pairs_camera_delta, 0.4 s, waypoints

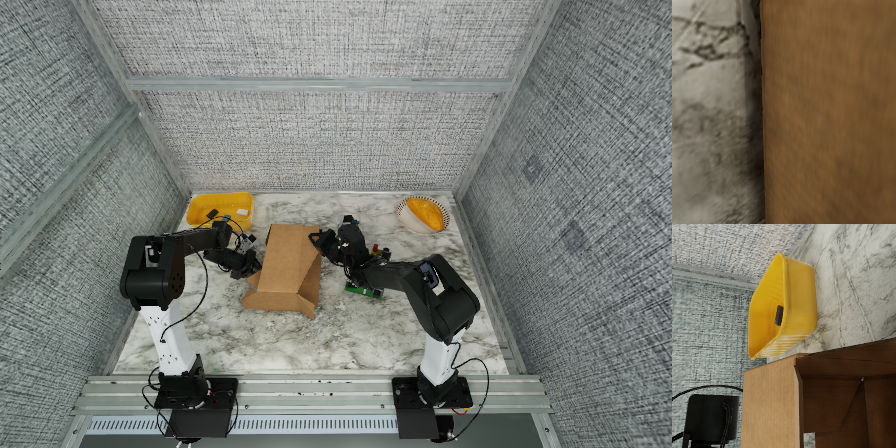R -71 40 887, -71 -32 63, 38 58 72, 2. L -241 163 941, 73 45 52, 68 -47 -56, 0. Camera 873, 0 -63 -78

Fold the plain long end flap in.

R: position x=+0 y=+0 z=+0 rotation rx=-0.1 ry=+0.0 rz=+0.1 grip=-2 | L: position x=+22 y=-15 z=-10 rotation rx=+2.7 ry=+0.6 rz=+0.3
